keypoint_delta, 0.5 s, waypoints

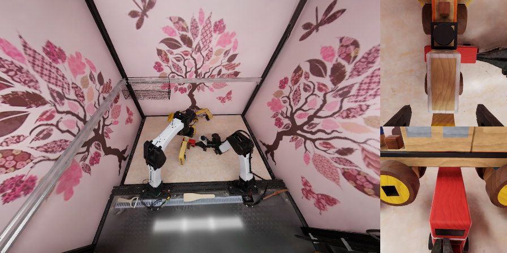R 61 831 489, -95 25 18, 18 0 98, 0. L -28 670 475, 3 97 22, 98 1 -21, 64. Camera 871, 0 77 64, 100 0 0

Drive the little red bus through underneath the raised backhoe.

R457499512502502511504502510 L500500500504501499495500501
